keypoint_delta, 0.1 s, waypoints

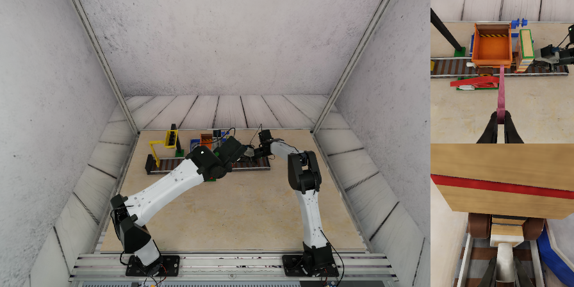R 123 841 616, -84 54 4, -6 -17 98, 17. L 1 594 435, -1 72 70, 100 0 1, 8. Camera 880, -1 75 66, 100 1 0

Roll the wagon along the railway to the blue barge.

R478502496500500513503502499 L501500500491499500506499500
